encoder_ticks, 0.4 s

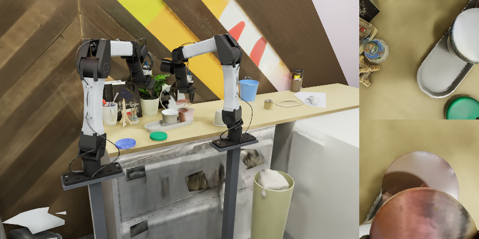R joints 27 95 78 -70 16 77, 293 -209 128, 17 -22 -96, -76 -64 1, 81. L joints -45 101 94 -56 0 0, 303 3 189, 32 -32 -89, -71 -70 0, 91. Camera -939 439 555, 83 -42 -36, -45 -89 0
2360,3129,2931,1253,2226,2922,81,1532,3201,3121,1408,2046,2050,91

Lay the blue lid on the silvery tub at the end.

2362,3122,2924,1256,2232,2920,60,1532,3201,3121,1408,2046,2050,92
